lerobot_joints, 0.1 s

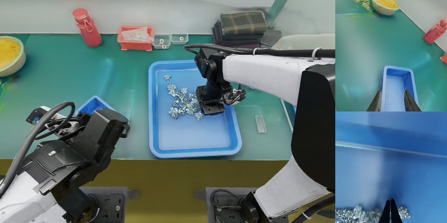R joints 18 109 67 -50 0 97, 309 -130 17, -2 0 -100, -98 -19 2, 0. L joints -33 52 26 -38 -58 -82, 223 253 129, 66 58 -48, 75 -58 33, 31. Camera 59 3 557, 41 0 -91, 1 -100 0
{"right_j1.pos": 18.0, "right_j2.pos": 108.6, "right_j3.pos": 67.2, "right_j4.pos": -50.0, "right_j5.pos": 0.4, "right_j6.pos": 97.1, "right_grip.pos": 0, "left_j1.pos": -33.3, "left_j2.pos": 52.1, "left_j3.pos": 25.6, "left_j4.pos": -38.2, "left_j5.pos": -57.5, "left_j6.pos": -82.2, "left_grip.pos": 34}

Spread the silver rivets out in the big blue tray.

{"right_j1.pos": 17.4, "right_j2.pos": 108.7, "right_j3.pos": 67.4, "right_j4.pos": -50.2, "right_j5.pos": 0.2, "right_j6.pos": 96.0, "right_grip.pos": 0, "left_j1.pos": -33.3, "left_j2.pos": 52.1, "left_j3.pos": 25.6, "left_j4.pos": -38.2, "left_j5.pos": -57.5, "left_j6.pos": -82.2, "left_grip.pos": 34}
